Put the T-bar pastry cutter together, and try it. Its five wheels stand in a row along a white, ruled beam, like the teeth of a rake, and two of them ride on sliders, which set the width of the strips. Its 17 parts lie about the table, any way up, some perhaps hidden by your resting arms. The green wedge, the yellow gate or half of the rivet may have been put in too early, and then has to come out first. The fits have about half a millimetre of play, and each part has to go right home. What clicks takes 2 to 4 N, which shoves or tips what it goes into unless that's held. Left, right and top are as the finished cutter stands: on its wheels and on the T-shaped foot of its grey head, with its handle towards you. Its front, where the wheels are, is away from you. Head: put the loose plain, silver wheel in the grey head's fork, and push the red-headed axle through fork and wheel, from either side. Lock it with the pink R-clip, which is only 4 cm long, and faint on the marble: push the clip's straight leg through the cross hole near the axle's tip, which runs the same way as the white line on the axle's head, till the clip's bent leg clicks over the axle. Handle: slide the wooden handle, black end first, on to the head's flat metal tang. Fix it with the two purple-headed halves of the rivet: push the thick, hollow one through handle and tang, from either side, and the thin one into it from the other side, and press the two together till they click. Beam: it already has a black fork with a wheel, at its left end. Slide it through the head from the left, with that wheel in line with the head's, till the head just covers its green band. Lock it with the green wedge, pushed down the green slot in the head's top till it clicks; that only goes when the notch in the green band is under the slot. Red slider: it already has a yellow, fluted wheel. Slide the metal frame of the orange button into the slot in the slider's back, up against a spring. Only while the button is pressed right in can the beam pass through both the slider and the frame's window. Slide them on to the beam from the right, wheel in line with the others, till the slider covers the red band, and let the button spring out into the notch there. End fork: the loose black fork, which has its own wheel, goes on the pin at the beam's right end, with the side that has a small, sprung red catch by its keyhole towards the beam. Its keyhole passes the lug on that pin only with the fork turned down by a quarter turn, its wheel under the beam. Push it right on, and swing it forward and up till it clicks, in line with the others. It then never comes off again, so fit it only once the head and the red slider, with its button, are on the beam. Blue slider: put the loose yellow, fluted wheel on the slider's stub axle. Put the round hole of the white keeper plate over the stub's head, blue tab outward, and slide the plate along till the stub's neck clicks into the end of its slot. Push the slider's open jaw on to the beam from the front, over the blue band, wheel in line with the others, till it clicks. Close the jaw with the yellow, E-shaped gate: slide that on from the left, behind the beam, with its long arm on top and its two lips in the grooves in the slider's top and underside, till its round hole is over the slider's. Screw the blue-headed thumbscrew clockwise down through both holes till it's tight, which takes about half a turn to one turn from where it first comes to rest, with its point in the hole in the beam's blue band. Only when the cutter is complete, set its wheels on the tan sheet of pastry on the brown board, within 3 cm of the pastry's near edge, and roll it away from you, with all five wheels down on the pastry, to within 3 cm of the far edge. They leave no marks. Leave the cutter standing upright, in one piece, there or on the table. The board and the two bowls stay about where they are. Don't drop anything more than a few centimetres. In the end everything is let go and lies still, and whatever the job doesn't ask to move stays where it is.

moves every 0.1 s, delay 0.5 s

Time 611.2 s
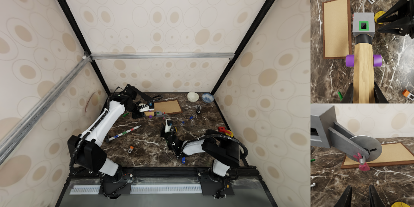C551 R519674342478522595597514519025 L483647344542587524513520403028

R499484504503502506500 L492519487490499506490
R499484504503502506500 L493519487490500506490
R498484504503502506500 L492519487491499505490
R498484504503502506500 L492519487491499505490
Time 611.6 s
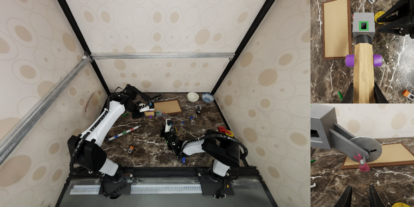C551 R518673342478521595597514519025 L483647344542587524513520403028

R498484504503502506500 L492518487491499505490
R498484504503502506500 L492519487491500506490
R498484504503502506500 L492519487491500506490
R498484503503502506500 L492518487491500505490
R499486503503502505500 L492519487491499505490
R501490502502502504500 L492519487491500505490
R501492501502502503500 L493519487491500505490
R501492501501501502500 L493519487491500506490
R501493501 L493519486491500505490
R500493501 L493519487491500505490
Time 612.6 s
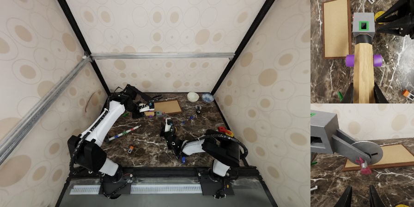C551 R518671342478519596597517519025 L483647344542587524513520403028

R500494501 L492519487491499506490
R500494501 L493519487491500506490
R500495501 L492519487491500505490
R500495501 L492519487491499505490
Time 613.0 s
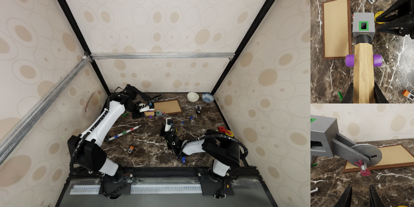C551 R518671342479519596597517518025 L483647344542587524513520403028

R500495501 L492519487491499506490
R500495500 L493519487491500506490
R500495500 L492519487491499506490
R501496500 L492519487491499506490
R501496500 L492519487491499506490
R501497500 L492519487491499506490
R502497495 L494520484491495504490
R503497490 L496520481492491503490
R505497479 L501520478494484501490
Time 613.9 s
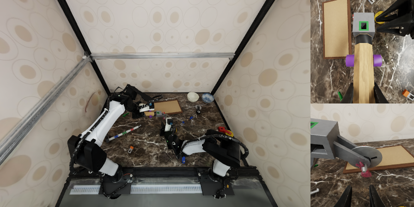C551 R518670343479518596597518518025 L483647344542587524513520403028

R508500469499500499500 L505514479497479500490
R521500470499503497500 L506512484500476499490
R536498477499508496500 L504512489501475499490
R541497485499510496500 L501513495501477500490
R543497495499511496500 L500513497501477500490
